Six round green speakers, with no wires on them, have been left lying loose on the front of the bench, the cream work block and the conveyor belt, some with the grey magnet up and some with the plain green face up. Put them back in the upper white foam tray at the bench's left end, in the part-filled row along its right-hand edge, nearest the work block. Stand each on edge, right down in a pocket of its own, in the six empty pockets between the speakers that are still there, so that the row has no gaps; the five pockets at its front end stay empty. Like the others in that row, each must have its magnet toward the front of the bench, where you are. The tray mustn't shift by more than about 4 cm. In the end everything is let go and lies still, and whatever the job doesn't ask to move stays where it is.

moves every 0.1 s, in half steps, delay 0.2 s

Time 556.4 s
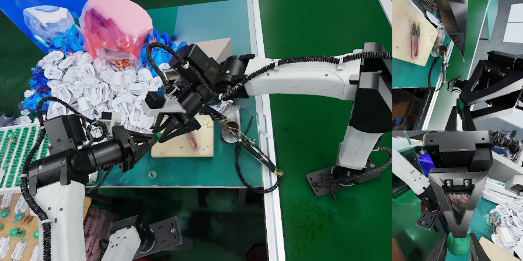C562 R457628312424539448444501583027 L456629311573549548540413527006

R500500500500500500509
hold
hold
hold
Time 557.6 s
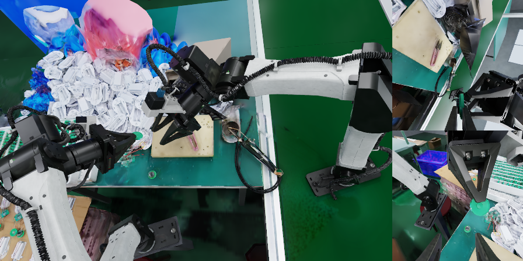C562 R457629312423540450446502584041 L443628312560558555539419544006

R417676491507602437500 L330560514429432541500
R415664515516614446500 L322562516427428541500
R430642546521610463500 L318562514431430540500
R443630563524600472500 L314560513433432541500
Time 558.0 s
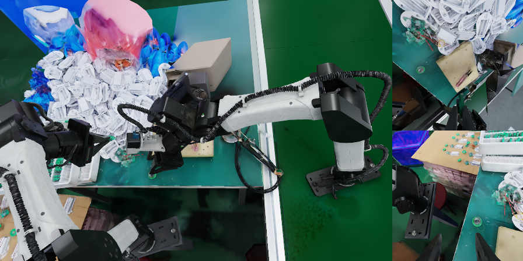C562 R443655300428564473477515596041 L417637317530585542532449580006

R467612571521578482500 L312558512440440541500
R481596568518558489500 L312556512444444540500
R498568556515538494500 L327560507455456533500
R497544546511526499500 L341562503465466528500
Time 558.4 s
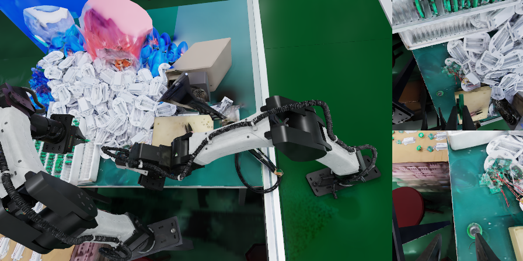C562 R433676302434575505516507598041 L392647322507598518511481598006

R496520537509518503500 L379562497478478522500
R499512529508516503500 L407560500487486519500
R502512526508514501500 L441548501493492515500
R506516525507512498500 L460544501494494513500
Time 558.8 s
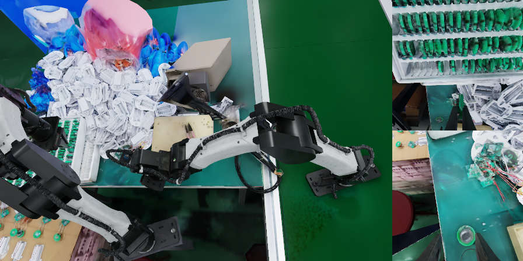C562 R432682305436576513525505597041 L372657324498600502497498600006

R506516525508512496500 L472544497493496508500
R506516525508510496500 L474544495491496508500
R506516519508508496500 L476538496494496506500
R506510515505506497500 L477536494494496506500
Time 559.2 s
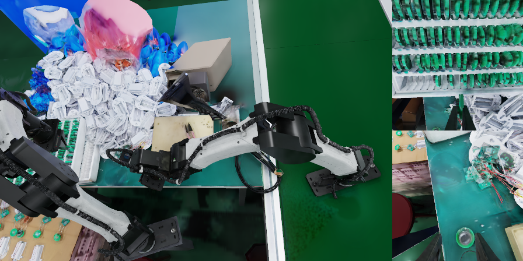C562 R431682306436575515527504596041 L369660324495600503496497600006

R504504508 L479532495492496506500
R503502505 L479528493492496506500
R504502501 L479524493492496506500
R503502499 L479524493492496506500
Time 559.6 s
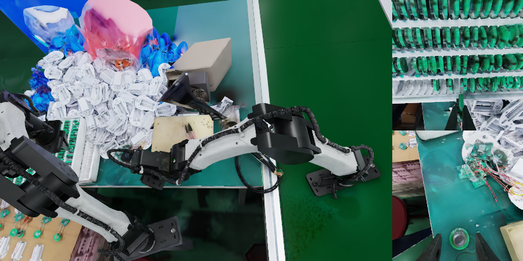C562 R432683307437575519530501595041 L369663325495600503496497600006

R503504499 L480524491492496506500
R503504499 L480524491492496506500
R503504499 L484522492492496504500
R503504499 L487514494495496503500
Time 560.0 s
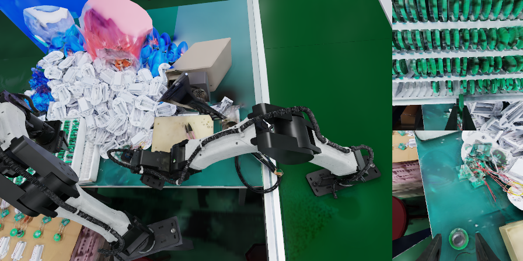C562 R432683308437575519530501595041 L369663325494600503496497600006

R503504499 L492504497
hold
hold
hold
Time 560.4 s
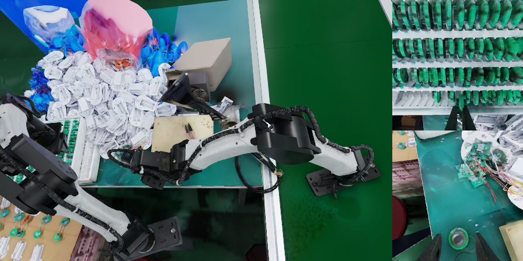C562 R432683308437576519530501595041 L366666324492600499495500600006

hold
L503498499
hold
L501498498500500500500
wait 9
L501504498498502499500
L501510498496502499500
L501512498
L501514498495500496500
L501514498
L503512499
L501510498
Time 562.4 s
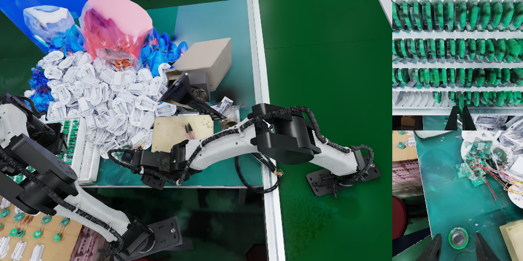C562 R432684308437576519530501595041 L366666324492600499494501600007

L501506498
L501506498
hold
hold
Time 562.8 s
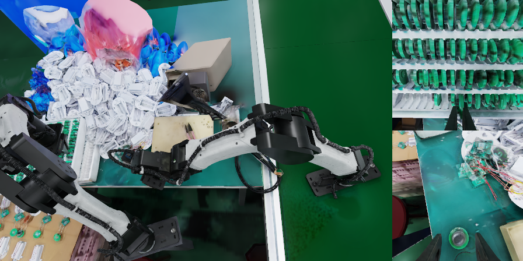C562 R432684307437576519530501595041 L366667324493600498494502600007

hold
hold
hold
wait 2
R500500500 L501494509506502502500
